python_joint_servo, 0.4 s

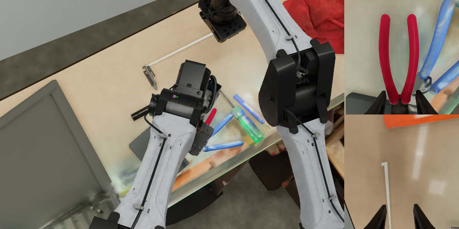R joints -11 150 144 -77 4 79, 517 -341 51, 11 -9 -99, -99 0 -11, 39. L joints -47 137 114 -58 4 18, 335 -143 30, 6 -16 -99, -91 -41 1, 43. Camera 153 1 775, 31 -18 -94, -51 -86 0
right.servo_j([-0.191, 2.626, 2.511, -1.339, 0.065, 1.372])
right.gripper.move(0.039)
left.servo_j([-0.819, 2.391, 1.996, -1.017, 0.062, 0.320])
left.gripper.move(0.043)

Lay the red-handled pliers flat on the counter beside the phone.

right.servo_j([-0.232, 2.564, 2.566, -1.386, 0.003, 1.343])
right.gripper.move(0.040)
left.servo_j([-0.819, 2.402, 1.992, -1.016, 0.058, 0.313])
left.gripper.move(0.042)
